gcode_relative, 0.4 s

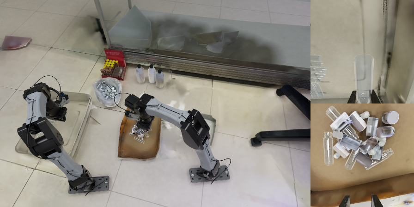R 262 -6 111, 5 0 -100, 91 -41 4, 27. L 327 454 135, -3 0 -100, -24 -97 0, 16. Camera -143 -40 989, 52 -2 -85, -8 -100 -2

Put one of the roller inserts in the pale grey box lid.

T1 G91 G1 X-0.5 Y25.8 Z-14.3 A-1.0 B1.1 C4.8 S26.2
T2 G91 G1 X4.7 Y26.8 Z-10.7 A-0.3 B0.0 C1.9 S9.1
